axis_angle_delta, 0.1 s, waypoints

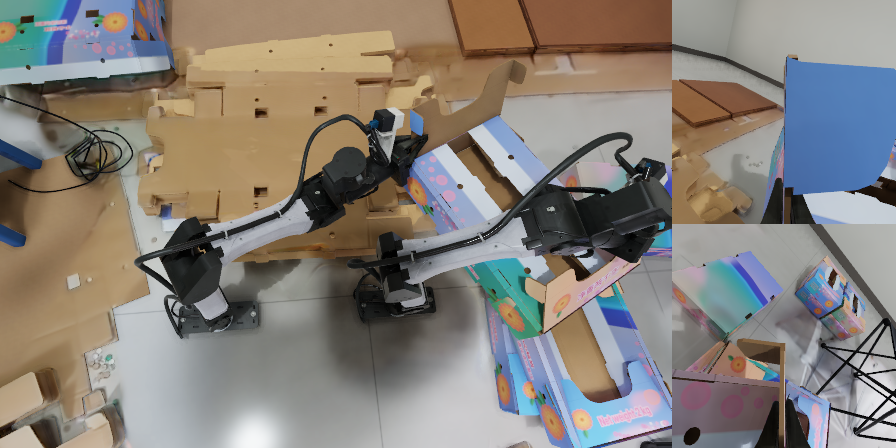R 20 -561 435, 5 -87 -49, -72 -37 59, 3. L 256 -249 389, 49 -87 10, -83 -43 35, 3. Camera -151 -29 1017, 36 -6 -93, -8 -100 3

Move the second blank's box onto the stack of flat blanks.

right position: 5.2 3.6 -1.0; rotation: 0.26 -0.25 0.93 5.3; gripper: 0.0
left position: 2.0 5.5 -0.1; rotation: 0.17 0.01 0.99 2.8; gripper: 0.0
